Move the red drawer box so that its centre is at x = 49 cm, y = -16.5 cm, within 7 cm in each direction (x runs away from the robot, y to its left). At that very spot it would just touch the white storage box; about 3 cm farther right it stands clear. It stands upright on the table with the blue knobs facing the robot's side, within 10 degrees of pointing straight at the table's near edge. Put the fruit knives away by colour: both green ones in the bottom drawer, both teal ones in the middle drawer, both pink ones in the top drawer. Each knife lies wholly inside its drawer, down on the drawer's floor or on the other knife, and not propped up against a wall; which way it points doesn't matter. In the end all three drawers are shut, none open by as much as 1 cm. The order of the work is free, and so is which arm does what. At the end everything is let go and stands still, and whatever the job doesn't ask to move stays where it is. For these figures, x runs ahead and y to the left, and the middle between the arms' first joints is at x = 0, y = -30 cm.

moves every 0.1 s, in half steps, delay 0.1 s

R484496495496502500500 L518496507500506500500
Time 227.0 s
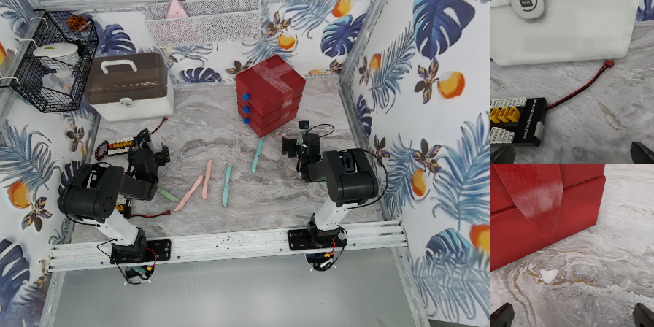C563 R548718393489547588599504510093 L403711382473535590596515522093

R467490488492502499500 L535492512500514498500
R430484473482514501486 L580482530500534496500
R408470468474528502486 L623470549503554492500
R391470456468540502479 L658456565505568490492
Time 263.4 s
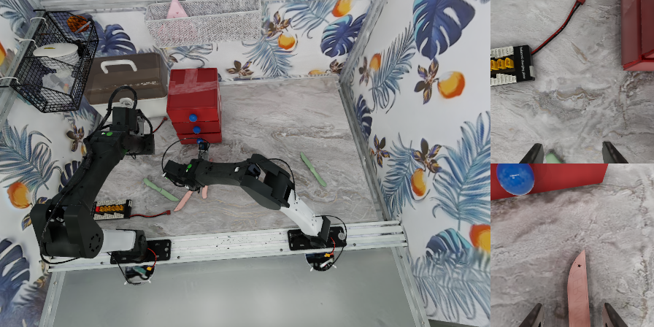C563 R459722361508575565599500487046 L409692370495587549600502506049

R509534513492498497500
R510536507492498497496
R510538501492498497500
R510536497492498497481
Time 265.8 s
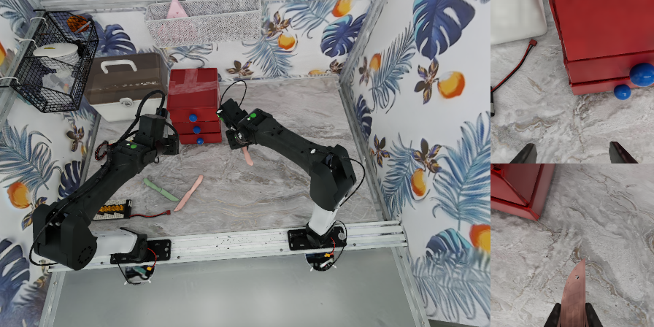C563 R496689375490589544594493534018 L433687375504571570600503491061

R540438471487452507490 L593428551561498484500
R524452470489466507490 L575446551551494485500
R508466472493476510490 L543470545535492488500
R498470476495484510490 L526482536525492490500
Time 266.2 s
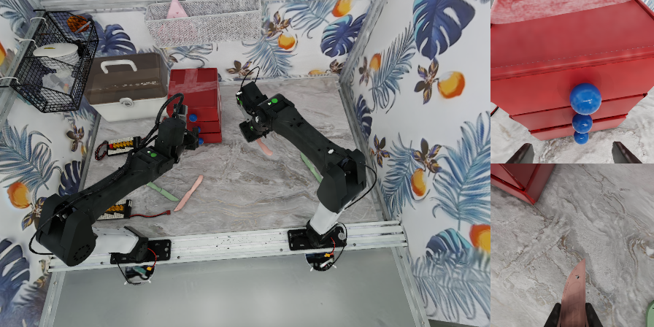C563 R504682375485592537586494550018 L448679382509550586599502488064

R495474482497488512490 L513484521517494491500
R497472486499492512490 L509486511513496491500
R495472488501492512490 L508488505509498493500
R497472488501494512490 L508492501507498492500
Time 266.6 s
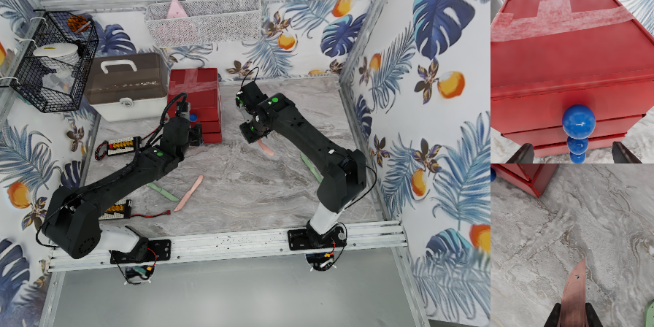C563 R504682373484593534584495554018 L450678386507544589600502491064

R497472488501494512490 L508496501504500494500
R497472490501494512490 L508496499504500494500
R497472488501494512490 L508496499504500494500
R497472488501494512490 L508496499504500494500
R497472490501496512490 L508496499504500494500
R497472490501496512490 L508496499504500494500
R497472490501496512490 L508498499504500494500
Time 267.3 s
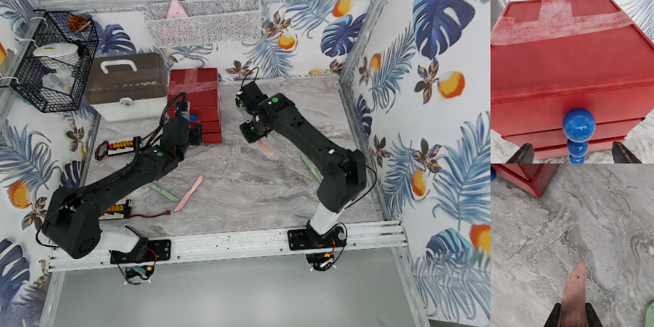C563 R504682373484593534584495554018 L450677386507543590600501492064

R497472490501496512490 L506502496
R497472490501494512490 L502504496
R497474490501496512490 L500506498
R496480494501496508490 L500506496
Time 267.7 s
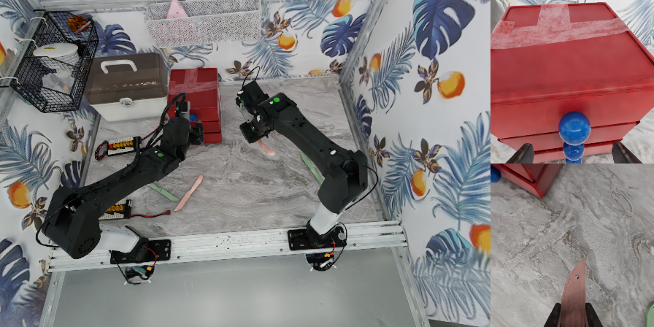C563 R504680373482592534584497554018 L451677386508541591600499492064

R496488494500496506490 L500506496
R496492496 L500508496
R498492496 L500508496
R498492498 L500508496
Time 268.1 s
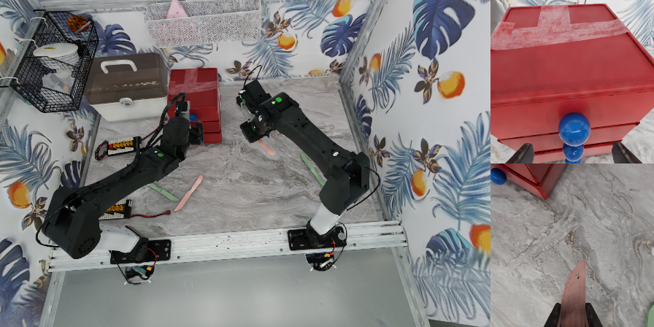C563 R503679372480592534583498555018 L451676386508541591600499492064

R498492498 L500508496
R498492498 L500508496
R498492498 L500506496
R498492498
R498492498
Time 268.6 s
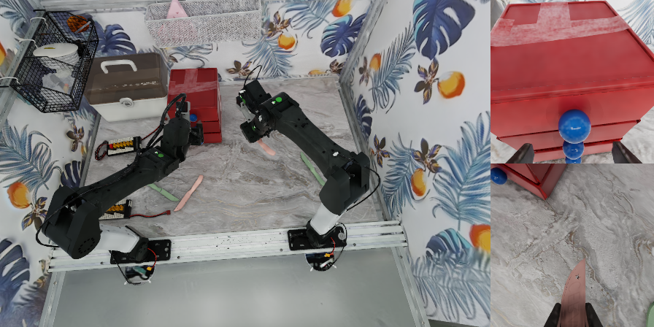C563 R503679372480592534583498555018 L451677386508541591600499492064

R498492498
R498492498
R500494498
hold
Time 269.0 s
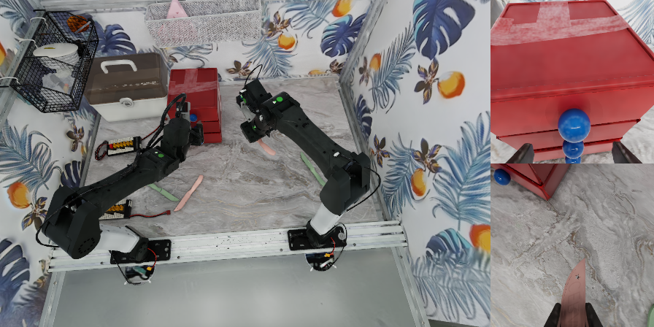C563 R503678372478592534583499556018 L451677386508541591600499492064

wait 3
L503496518500504500500
L506492536502510500500
L507494545502508500494
L509492547502508500494
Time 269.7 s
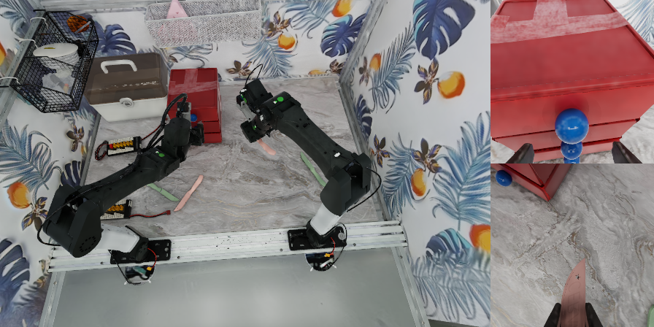C563 R503678372478591534583499556018 L451679387509542590600499490063

L509486537504506500481
L508484531506504500484
L506486526506504500476
L504486528504502500484
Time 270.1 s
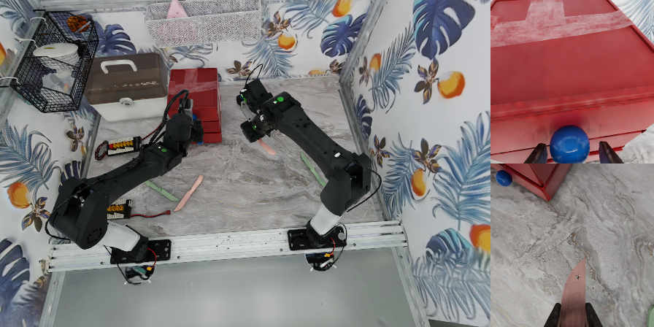C563 R503678372478591534583499556018 L452680391510543590599499489040

L502484524504502500477
L507482521504504498484
L507484519504504498485
L507484519504506498485
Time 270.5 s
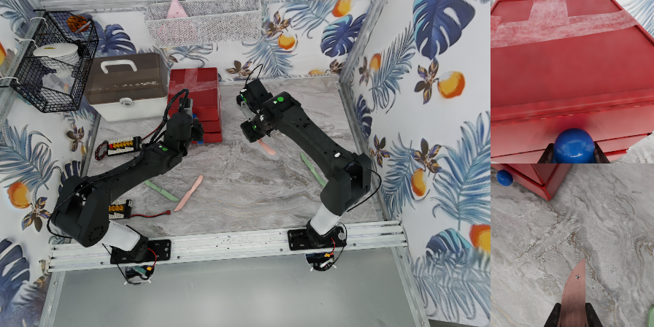C563 R503678372478591534583499556018 L451680392508543590600500491028

L507484519504504498490
L507482519504504498490
L507484519504506498490
L503490490502502500490
L499496462500500500490
L502498418
L500500384498498500490
L501502368
L501504366498494500490
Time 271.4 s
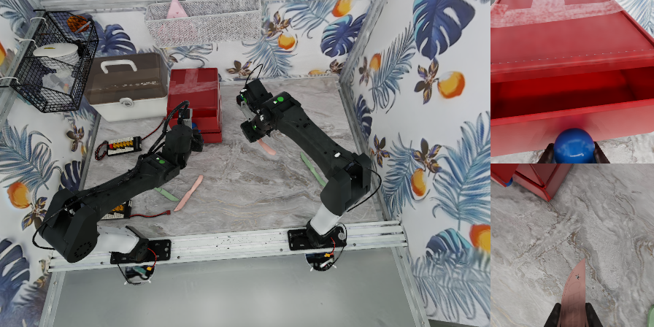C563 R503678372478591534583499556018 L452680379509542590600500490028

L501504376496494500490
L502504386496494500490
L498504414498494500490
L495504431498494502490
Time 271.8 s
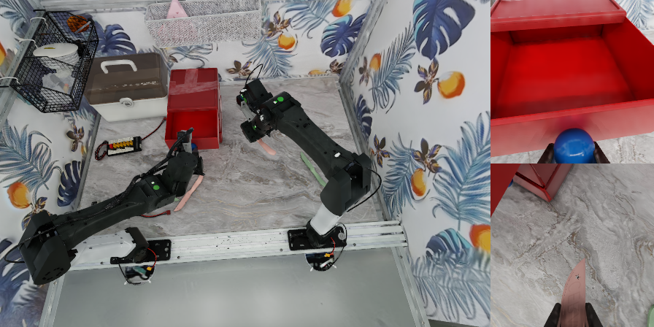C563 R503678372478591534583499556018 L454680359508542590600500491028

L493502451
L493504461
L490502471
L490502475
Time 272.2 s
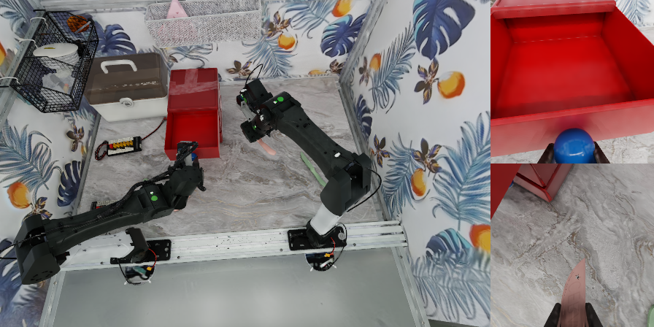C563 R503678372478591534583499556018 L455681351508542590600500492028

R484490503502498502490 L493502483498498500514
R470478506504494502490 L495500492
R431440511515488511490 L496500494498498500515
R397410517523482518490 L496500498498498502505
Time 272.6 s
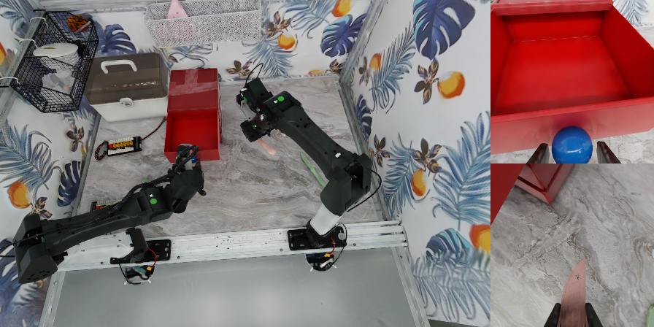C563 R502676372476591535582499557018 L455680349508542590600499492042

R362410519527478520490 L497502484496506506500
R346424521527476522490 L496506472493512508500
R334452525523478520490 L477540452477526510500
R324468530523478520490 L458580441463538515500
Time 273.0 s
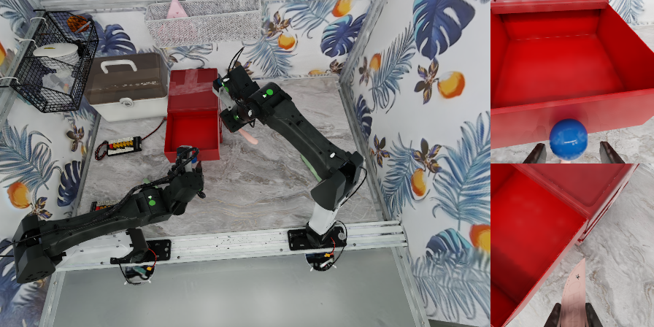C563 R482660374460581543574500567018 L455680347511543590599498489045

R323486532519482517490 L437614427450548521500
R331500532517484515490 L427628419444552524500
R362516529513490511490 L436624415440556528505
R388530526510494507490 L448616412436558532505
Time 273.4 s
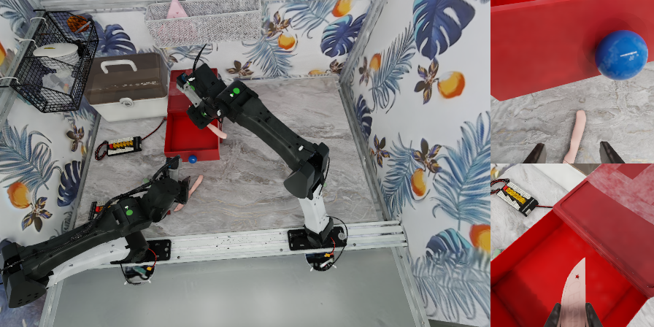C563 R456658377449574544565500576018 L444693338523559577596498473046

R429534519508498505490 L473602426442554530500
R453528517506500504490 L488598435446550526500
R471518510506502504490 L501576450461540517500
R475506510506502504490 L504556464473528510500
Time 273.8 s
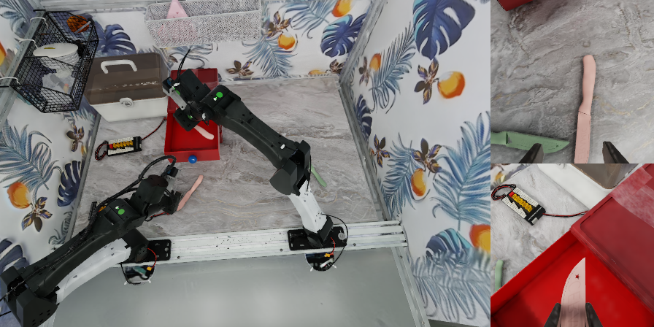C563 R447663379447573543563500577018 L438707331526579555590501456050

R477502508506502504490 L506528476486518505500
R479498507506500504490 L505514486492512501500
R479498507506500504490 L503506490494508500500
R479498507506500504490 L503506492494508500500
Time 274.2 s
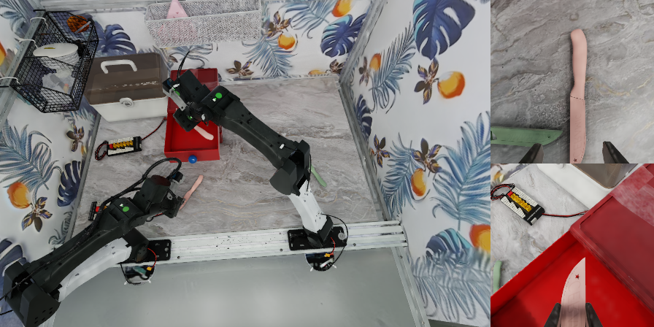C563 R447664379447573543563500577018 L438712328527583548587500450050

R479498507506500504490 L501504492496506500500
R479498507506502504490 L500504494496506502500
R482500505 L500504494496504502500
R486504503 L500504494496504502500
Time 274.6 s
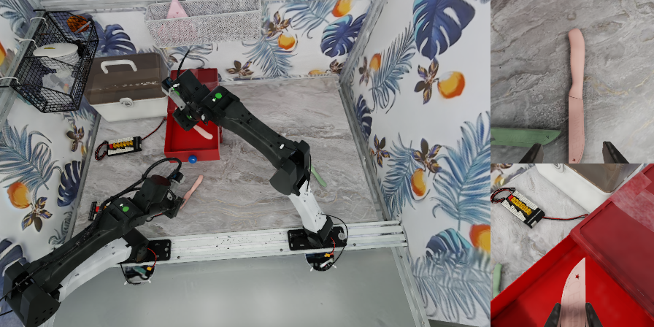C563 R446663379446572545563499577018 L438712328528583547586500449050

R488506503 L500504494496504502500
R490508503 L500504494
R492508503 L498504494
R490508503 L498504494
R492508503 L500502496
R490508503 L500502494
R492508503 L500502494
R490508503 L500502494
R490508503 L500502494
R490508503 L500502494
R490508503 L500502496
R484528505498502500490 L506514500496504500500
R478548506 L512524507496506498500
